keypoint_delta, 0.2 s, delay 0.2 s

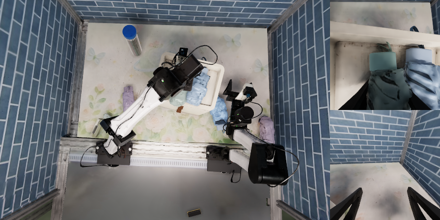R 369 779 219, 20 9 98, 98 -5 -19, 92. L 69 658 206, 24 90 36, 96 -18 -20, 52. Camera 926, -1 99 11, 100 1 0

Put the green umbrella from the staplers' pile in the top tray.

R500500500 L507503501473502507552490493
